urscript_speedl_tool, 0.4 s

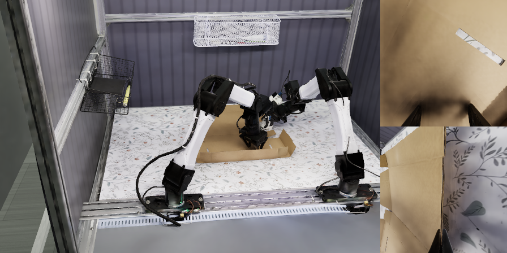R 340 851 1539, -71 61 34, 70 68 22, 1. L 266 874 1330, 17 97 15, 65 0 -76, 53. Camera 889, 0 50 87, 100 0 0

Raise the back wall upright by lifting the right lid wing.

speedl(in_tool([-0.019, -0.050, -0.060, 0.06, 0.28, -0.27]), a=5) # right
rq_move(255) # right
speedl(in_tool([0.001, 0.001, 0.000, 0.00, 0.00, 0.00]), a=5) # left
rq_move(107) # left
